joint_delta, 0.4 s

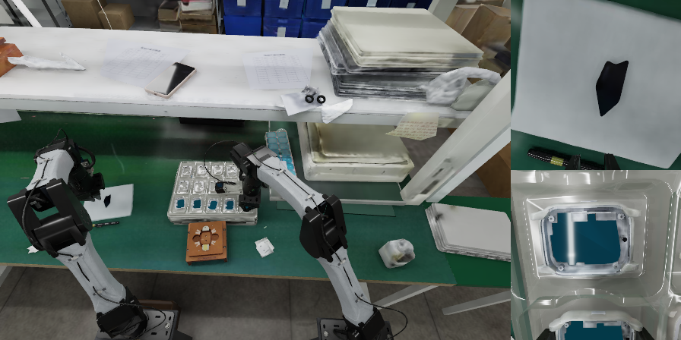R joints 40 139 133 -78 -7 -51, 368 23 719, -1 16 -99, 100 2 0, 51. L joints 33 123 105 -67 -3 5, 362 552 714, 5 9 -100, 48 -88 -5, 16. Camera -69 -8 1466, 62 1 -79, 4 -100 2

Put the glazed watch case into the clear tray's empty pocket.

R505507509494497500459 L510503527502524630499
